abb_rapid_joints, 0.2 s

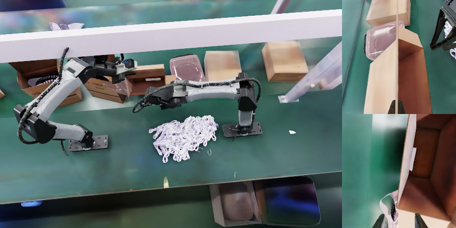R joints 81 107 95 -58 34 -28, 155 3 194, 59 20 -78, 77 16 62, 33. L joints -38 74 73 -44 29 48, 226 121 284, 19 -76 -62, -95 0 -30, 2. Camera -306 -7 1048, 39 -3 -92, -9 -100 -1
T_ROB_R: MoveAbsJ [81.4,106.6,94.8,-57.7,33.6,-27.9], vmax, fine, tool0;
T_ROB_R: g_MoveTo 32.8;
T_ROB_L: MoveAbsJ [-38.2,74.0,72.5,-43.5,28.7,47.8], vmax, fine, tool0;
T_ROB_L: g_MoveTo 2.1;

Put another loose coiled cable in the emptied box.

T_ROB_R: MoveAbsJ [80.7,101.2,88.8,-61.6,23.1,-36.0], vmax, fine, tool0;
T_ROB_R: g_MoveTo 33.9;
T_ROB_L: g_MoveTo 0.0;
